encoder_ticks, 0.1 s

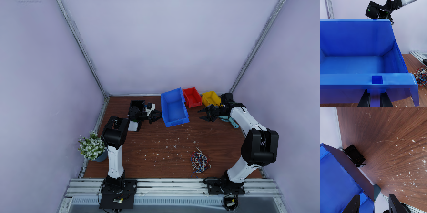R joints -2 99 79 -45 -45 61, 392 -200 178, 32 70 -64, -66 -32 -68, 41. L joints -12 119 57 75 76 -13, 380 55 191, 2 -100 6, -100 -2 1, 14. Camera -124 56 881, 64 2 -77, 1 -100 -1
2024,3175,2943,1534,1538,2739,41,1908,3402,2700,2900,2917,1895,14

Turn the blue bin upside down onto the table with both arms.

2019,3233,3022,1396,1431,2812,40,1915,3393,2695,2927,2919,1899,0
